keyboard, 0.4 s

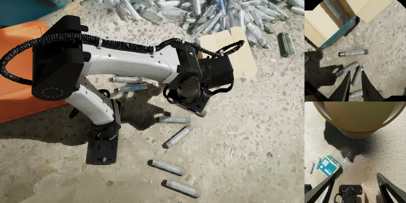R 124 442 -277, 44 90 -1, -1 0 -100, 94. L 115 658 295, 19 97 12, 84 -10 -53, 24. Camera 750, 0 91 42, 100 0 0

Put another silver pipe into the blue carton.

L> a10 f17 s43 i2 e10 j2
